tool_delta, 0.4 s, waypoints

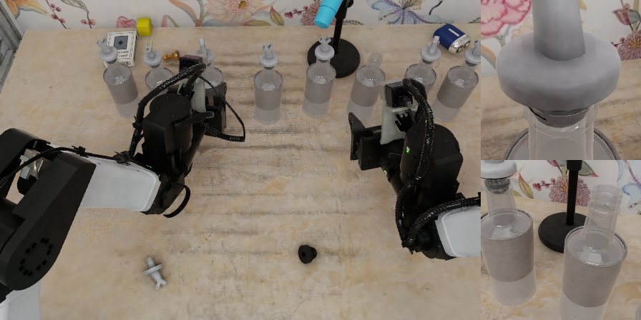R 198 595 449, -15 24 96, 98 -6 17, 69. L -83 596 522, 25 18 95, 97 0 -25, 53. Camera 705, -4 85 52, 100 4 0

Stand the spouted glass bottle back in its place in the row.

R501515502490507508501 L497488533505504499482
